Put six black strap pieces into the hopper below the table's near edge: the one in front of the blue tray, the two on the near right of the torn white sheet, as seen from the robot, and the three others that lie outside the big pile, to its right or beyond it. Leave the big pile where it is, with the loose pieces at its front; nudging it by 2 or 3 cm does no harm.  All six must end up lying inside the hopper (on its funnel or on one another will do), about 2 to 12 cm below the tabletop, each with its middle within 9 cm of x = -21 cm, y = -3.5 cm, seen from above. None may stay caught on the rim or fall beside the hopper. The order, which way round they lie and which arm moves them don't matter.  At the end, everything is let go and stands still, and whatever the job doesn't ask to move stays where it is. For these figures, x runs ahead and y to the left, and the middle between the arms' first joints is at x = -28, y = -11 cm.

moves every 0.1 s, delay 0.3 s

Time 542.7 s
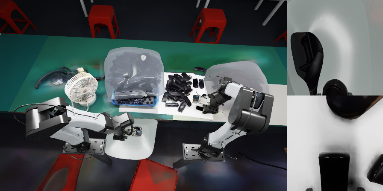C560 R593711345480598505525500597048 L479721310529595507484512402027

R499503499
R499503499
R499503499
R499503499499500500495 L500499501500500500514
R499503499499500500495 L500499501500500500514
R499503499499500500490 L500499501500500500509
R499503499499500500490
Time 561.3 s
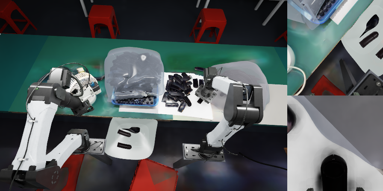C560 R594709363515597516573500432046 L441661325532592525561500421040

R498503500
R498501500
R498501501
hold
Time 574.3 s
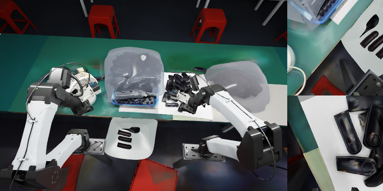C560 R558690341475595519542493590036 L441661325532592525561500421041

R520496527501497505500
R525496533501498505500
R518497525501497504500
R517497526502497504500
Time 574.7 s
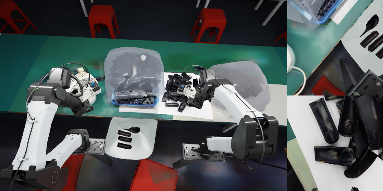C560 R567689349474595520544493590036 L441661325532592525561500421041

R520498529502498505500
R525498535502500505500
R518499527501499505500
R517498527501499505500
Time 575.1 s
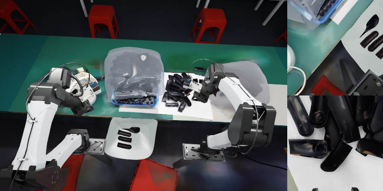C560 R575688357473594521544492589036 L441661325532592525561500421041

R520498531501499505500
R525499536502500505500
R519501528501500504500
R519500527501500505500
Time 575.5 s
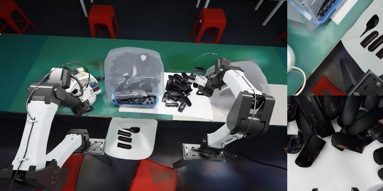C560 R584688368472593523546492588036 L441661325532592525561500421041

R521500530501500505500
R527501535502501505500
R521502527501501505500
R520502527501500505500
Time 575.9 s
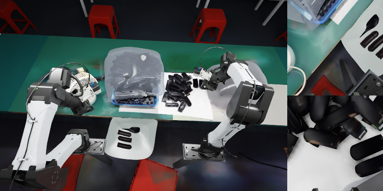C560 R590687376472593524548492588036 L441661325532592525561500421041

R522501530501500505500
R527502536502501505500
R522504527502501505500
R521504526502501505500
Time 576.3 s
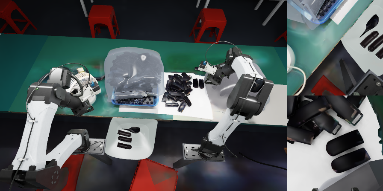C560 R599687387471592526550491586036 L441661325532592525561500421041

R523503529501501505500
R528503535502502505500
R523506527501501505500
R517512528501501505500
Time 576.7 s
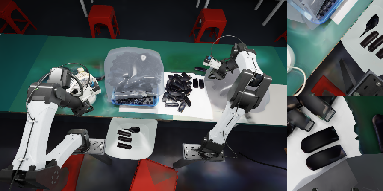C560 R605686394471592527551491585036 L441661325532592525561500421041

R512516532502501505500
R511519534502501506500
R508519526500502506500
R501519519500502506500
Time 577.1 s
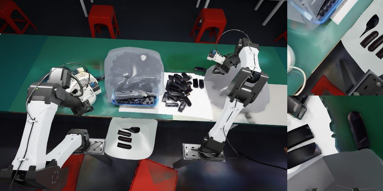C560 R613687406471591531553489584036 L441661325532592525561500421041

R496518513500502505500
R493518510499502505500
R492517510500501505500
R491518510499501505500
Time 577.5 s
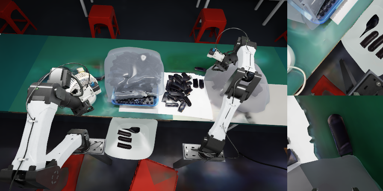C560 R614691411470590531554490584036 L441661325532592525561500421041

R490517509499501505500
R491517509499501504500
R491516508500501504500
R492516508500500504500
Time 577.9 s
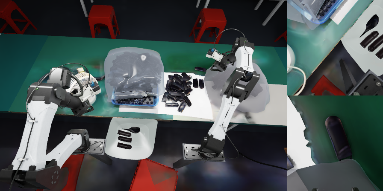C560 R613694413470590531555490583036 L441661325532592525561500421041

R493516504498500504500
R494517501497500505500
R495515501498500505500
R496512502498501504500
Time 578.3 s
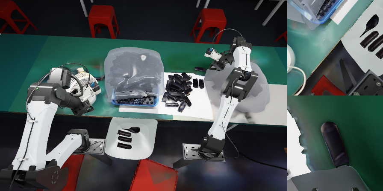C560 R612694415470590533555488583036 L441661325532592525561500421041

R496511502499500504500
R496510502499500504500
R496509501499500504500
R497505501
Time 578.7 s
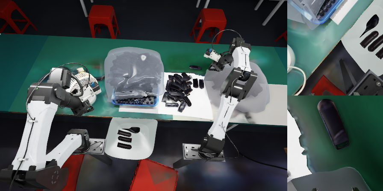C560 R612696415469590532555490583036 L441661325532592525561500421041

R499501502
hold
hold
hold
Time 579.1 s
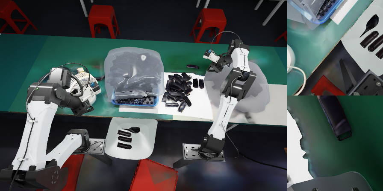C560 R610698415466589531555492583036 L441661325532592525561500421041

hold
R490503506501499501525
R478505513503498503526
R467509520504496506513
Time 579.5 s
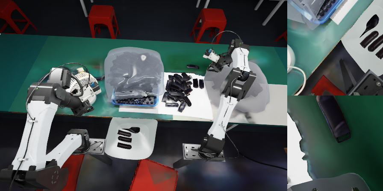C560 R610698416466589531555492583036 L441661325532592525561500421041

R460513520503495507500
R464514518502496507500
R472514515502497506500
R479510514503498505500
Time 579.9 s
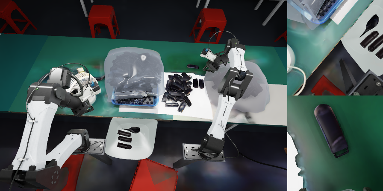C560 R601702422461586533552491585061 L441661325532592525561500421041

R484508512502499504500
R486507509502499503500
R488505507501499503500
R489505504
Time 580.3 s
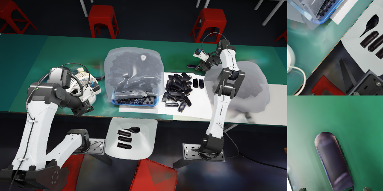C560 R595706426456583535551491586061 L441661325532592525561500421041

R490507502
R490507501
R490506502
R490507501
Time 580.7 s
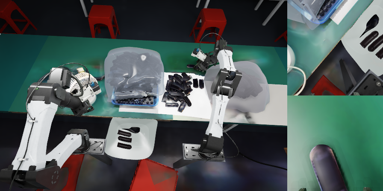C560 R592708429455582535550491586061 L441661325532592525561500421041

R492508500
R494508498
R496508496
R497508496
